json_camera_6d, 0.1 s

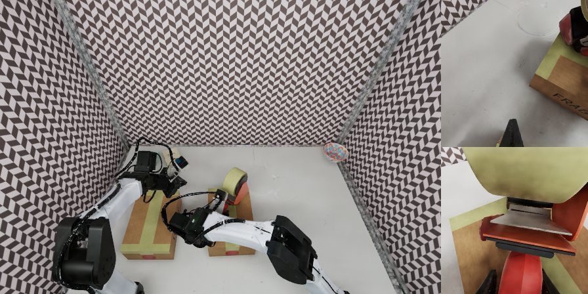R 3 239 798, 35 -14 93, 90 31 -29, 38. L -145 142 843, 62 16 77, 56 60 -58, 0. Camera 856, -1 -70 -72
{"right": {"position": [0.003, 0.239, 0.798], "rotation": [0.244, -0.940, -0.239, 0.904, 0.310, -0.295], "gripper": 0.038}, "left": {"position": [-0.145, 0.142, 0.843], "rotation": [0.549, -0.787, -0.283, 0.559, 0.597, -0.576], "gripper": 0.000}}

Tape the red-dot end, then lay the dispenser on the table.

{"right": {"position": [0.018, 0.245, 0.797], "rotation": [0.241, -0.942, -0.234, 0.901, 0.307, -0.308], "gripper": 0.000}, "left": {"position": [-0.145, 0.142, 0.843], "rotation": [0.549, -0.786, -0.283, 0.559, 0.597, -0.575], "gripper": 0.001}}
